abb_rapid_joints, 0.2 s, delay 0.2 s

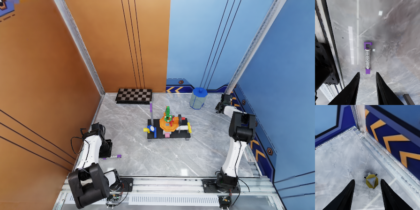R joints -12 128 89 -9 16 20, 543 -473 46, 56 -41 -71, -61 -79 -3, 56. L joints 21 68 44 -66 1 -74, 159 365 76, 1 -2 -100, 99 10 1, 36. Camera -131 52 897, 64 1 -77, 1 -100 -1
T_ROB_R: MoveAbsJ [-12.4,128.1,88.9,-9.3,16.1,20.0], vmax, fine, tool0;
T_ROB_R: g_MoveTo 55.7;
T_ROB_L: MoveAbsJ [20.6,68.2,43.9,-65.8,0.7,-74.4], vmax, fine, tool0;
T_ROB_L: g_MoveTo 35.7;

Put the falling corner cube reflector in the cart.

T_ROB_R: MoveAbsJ [-12.8,130.6,89.4,-8.5,17.3,20.6], vmax, fine, tool0;
T_ROB_R: g_MoveTo 56.2;
T_ROB_L: g_MoveTo 36.0;
